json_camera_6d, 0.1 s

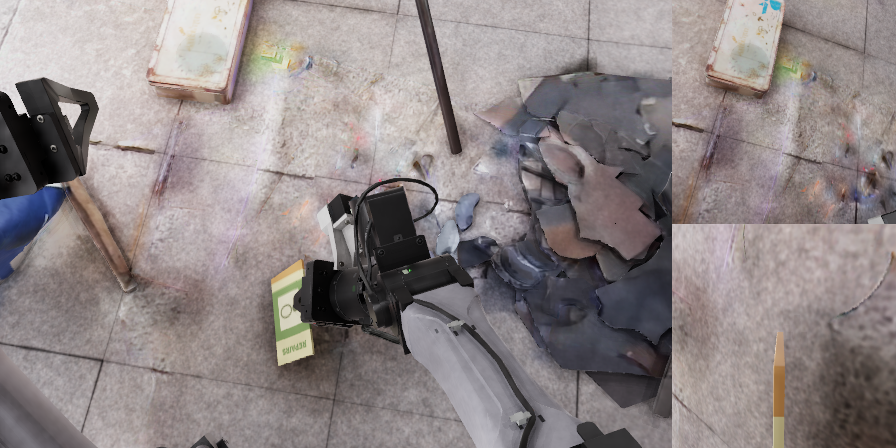R -39 92 752, -63 16 76, 78 17 60, 3. L -229 -83 477, 19 -47 86, 95 -12 -28, 84. Camera 809, 0 -35 -94
{"right": {"position": [-0.039, 0.092, 0.752], "rotation": [0.032, -0.972, 0.231, 0.780, 0.169, 0.603], "gripper": 0.003}, "left": {"position": [-0.229, -0.083, 0.477], "rotation": [-0.235, -0.875, -0.424, 0.954, -0.123, -0.275], "gripper": 0.084}}

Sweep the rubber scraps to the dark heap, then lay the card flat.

{"right": {"position": [-0.083, 0.084, 0.766], "rotation": [0.196, -0.953, 0.231, 0.619, 0.304, 0.724], "gripper": 0.000}, "left": {"position": [-0.229, -0.083, 0.477], "rotation": [-0.235, -0.875, -0.423, 0.954, -0.124, -0.274], "gripper": 0.084}}
